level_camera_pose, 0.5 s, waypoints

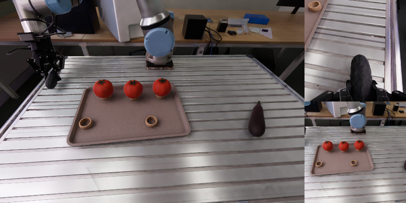R -426 358 471, 12 88 -46, -97 1 -25, 37. Camera 369, 2 72 69, 100 -3 0
R393589368512588454403501475037

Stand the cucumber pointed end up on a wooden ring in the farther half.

R409578352500600501403500523000
